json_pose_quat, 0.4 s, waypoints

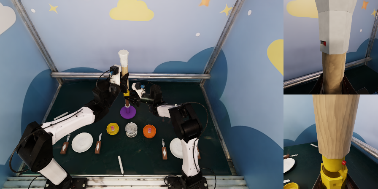R 444 15 191, 26 97 -4, 97 -26 -1, 33. L 444 19 360, 91 -40 8, -40 -92 0, 31. Camera -125 -53 885, 64 -2 -77, -1 -100 2
{"right": {"position": [0.444, 0.015, 0.191], "rotation": [0.423, -0.574, -0.438, -0.547], "gripper": 0.033}, "left": {"position": [0.444, 0.019, 0.360], "rotation": [0.150, 0.665, -0.138, 0.719], "gripper": 0.031}}

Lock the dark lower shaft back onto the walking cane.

{"right": {"gripper": 0.000}, "left": {"position": [0.446, 0.017, 0.351], "rotation": [0.148, 0.669, -0.140, 0.715], "gripper": 0.000}}
